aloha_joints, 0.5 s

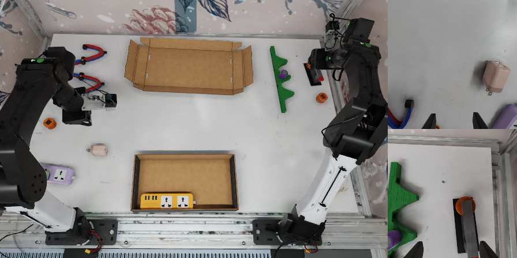R joints -17 133 120 -42 -10 -18, 560 -456 108, 57 0 -82, 3 -100 2, 57. L joints 3 101 84 -71 5 82, 325 300 118, 1 -8 -100, -99 -17 0, 37. Camera -12 -4 847, 38 -2 -92, 0 -100 2
[0.046, 1.766, 1.458, -1.238, 0.082, 1.439, 0.40, -0.304, 2.330, 2.095, -0.729, -0.181, -0.307, 0.62]

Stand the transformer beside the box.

[0.046, 1.766, 1.458, -1.238, 0.082, 1.439, 0.39, -0.325, 2.424, 2.178, -0.676, -0.166, -0.249, 0.61]
